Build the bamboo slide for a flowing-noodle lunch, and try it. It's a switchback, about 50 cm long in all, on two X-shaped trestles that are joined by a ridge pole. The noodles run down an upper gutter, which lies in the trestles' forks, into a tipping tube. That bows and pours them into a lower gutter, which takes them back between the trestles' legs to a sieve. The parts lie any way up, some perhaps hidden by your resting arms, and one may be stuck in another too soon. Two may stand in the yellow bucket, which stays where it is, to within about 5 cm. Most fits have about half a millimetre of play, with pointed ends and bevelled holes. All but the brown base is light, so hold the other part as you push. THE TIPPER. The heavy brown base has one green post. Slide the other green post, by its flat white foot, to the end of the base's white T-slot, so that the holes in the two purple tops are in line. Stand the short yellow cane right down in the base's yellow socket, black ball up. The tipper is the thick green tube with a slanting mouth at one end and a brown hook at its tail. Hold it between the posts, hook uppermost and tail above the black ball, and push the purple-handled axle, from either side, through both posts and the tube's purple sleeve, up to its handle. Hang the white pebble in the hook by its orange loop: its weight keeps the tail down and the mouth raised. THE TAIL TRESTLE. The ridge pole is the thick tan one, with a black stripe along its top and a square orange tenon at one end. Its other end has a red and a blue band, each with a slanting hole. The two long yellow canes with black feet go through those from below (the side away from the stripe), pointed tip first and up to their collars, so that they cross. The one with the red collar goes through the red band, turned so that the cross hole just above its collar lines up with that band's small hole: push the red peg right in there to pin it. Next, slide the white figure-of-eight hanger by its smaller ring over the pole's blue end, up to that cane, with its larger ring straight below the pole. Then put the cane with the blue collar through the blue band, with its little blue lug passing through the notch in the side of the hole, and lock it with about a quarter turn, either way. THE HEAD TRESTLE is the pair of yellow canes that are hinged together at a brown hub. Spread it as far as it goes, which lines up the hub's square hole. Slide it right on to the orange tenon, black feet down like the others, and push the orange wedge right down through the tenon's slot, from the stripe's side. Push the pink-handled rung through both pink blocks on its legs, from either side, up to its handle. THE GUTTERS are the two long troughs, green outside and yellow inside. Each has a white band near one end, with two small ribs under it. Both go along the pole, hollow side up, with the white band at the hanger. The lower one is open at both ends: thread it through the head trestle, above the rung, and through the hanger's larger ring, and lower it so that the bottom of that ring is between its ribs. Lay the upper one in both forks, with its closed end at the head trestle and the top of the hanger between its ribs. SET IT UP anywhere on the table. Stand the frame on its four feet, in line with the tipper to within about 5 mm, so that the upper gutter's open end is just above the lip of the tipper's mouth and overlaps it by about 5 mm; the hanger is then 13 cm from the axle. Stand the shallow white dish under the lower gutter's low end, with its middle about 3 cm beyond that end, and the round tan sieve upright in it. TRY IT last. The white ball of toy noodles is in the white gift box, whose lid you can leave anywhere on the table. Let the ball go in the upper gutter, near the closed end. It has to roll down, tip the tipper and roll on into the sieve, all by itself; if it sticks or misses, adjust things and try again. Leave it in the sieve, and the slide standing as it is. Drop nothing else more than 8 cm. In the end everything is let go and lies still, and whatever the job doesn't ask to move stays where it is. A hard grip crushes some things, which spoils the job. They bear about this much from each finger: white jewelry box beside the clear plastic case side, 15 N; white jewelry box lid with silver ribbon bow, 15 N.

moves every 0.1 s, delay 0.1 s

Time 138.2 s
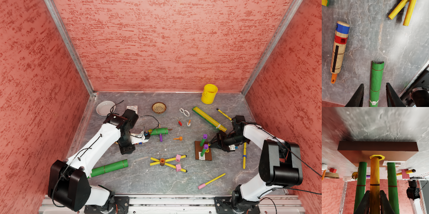C551 R565702347431572507492502400013 L459690336502600504538503407033

R500506498
R500506498
R500505498
R500505498
R500500500500500500490
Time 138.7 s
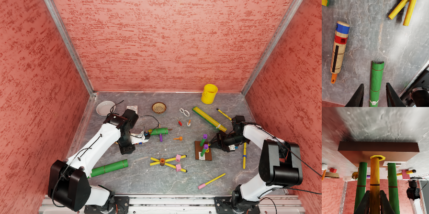C551 R565702347430572507492502400013 L459690336502600504538503407033

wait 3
R501500499
R502501499
R503501497
R502502496
R502502495
R500500500
R500500500500500500490
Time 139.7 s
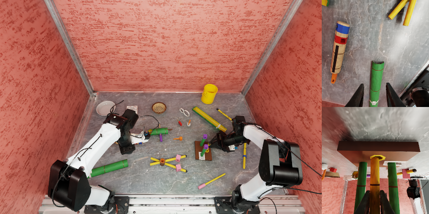C551 R565702347430571507492502400013 L459690336502600504538503407033

R500499500
hold
R501500499
R502500498
R502500497
R502501496
R501501494
R501502493
R501502493
R501502494
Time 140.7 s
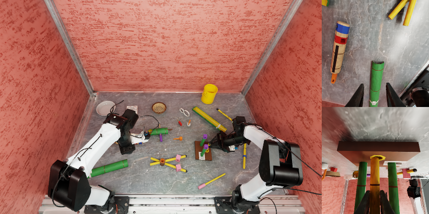C551 R565702347429570508491502400013 L459690336502600504538503407033

R501502494
R501502494
R501501494
R501501494
R501502494
R501502494
R501501494
R501501495
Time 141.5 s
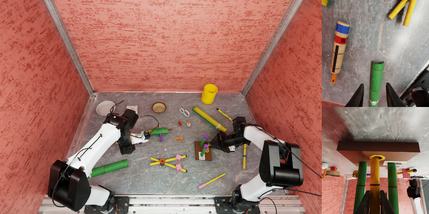C551 R565702347429570508491503400013 L459690336502600504538503407033

R501501496
R501501496
R501501496
R501501497
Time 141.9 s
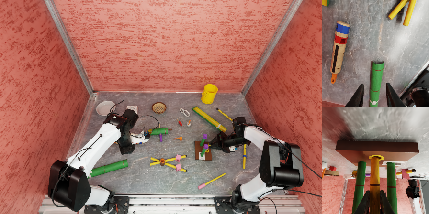C551 R565702346429570508492503400013 L459690336502600504538503407033

hold
R500498500
R500498500
R499498500
R499498500
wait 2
R500500501
R500502501
R500504502498500500490
R500506502
R500507503
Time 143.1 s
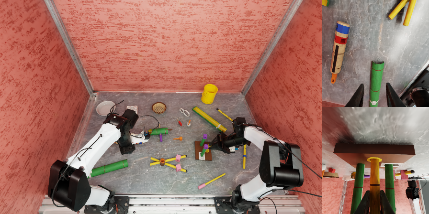C551 R566703346430571507492502400013 L459690336502600504538503407033

R500508503498500501490
R500508503
R500507502
R500504502
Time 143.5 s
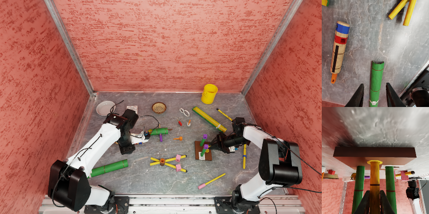C551 R566704346430571506492501400013 L459690336502600504538503407033

R500503501
R500503501
R499503501
R499503501
hold
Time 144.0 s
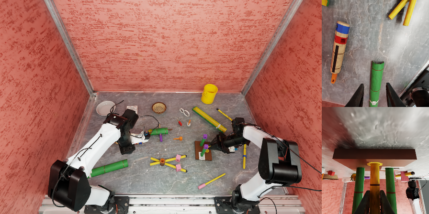C551 R566705346430571506492500400013 L459690336502600504538503407033

hold
hold
hold
R500499501500500500522
R500499501500500500522
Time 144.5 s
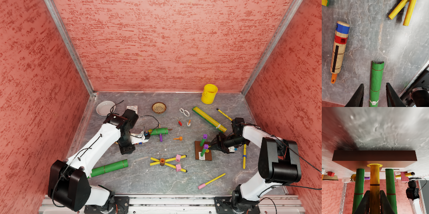C551 R566705346429571505492500400015 L459690336502600504538503407033

R508491501500500500518
R516482504503500500500
R523474506505500500500
R526471506506499499500
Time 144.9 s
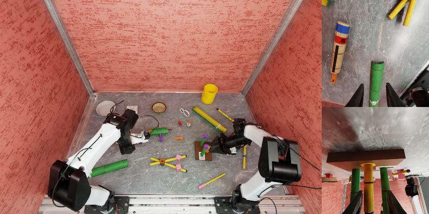C551 R568703344429570503491495401034 L459690336502600504538503407033

R517478504506498499500
R508486502505497499500
R502492502504497499500
R502493505505498499500
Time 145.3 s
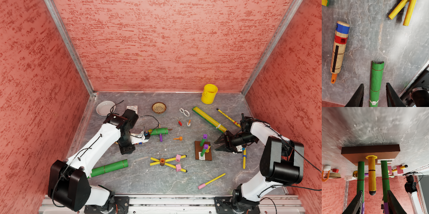C551 R573699344429570503491495401034 L459690336502600504538503407033

R502494508506499499500
R503494509507499499500
R503495509506499499500
R502495508505500499500
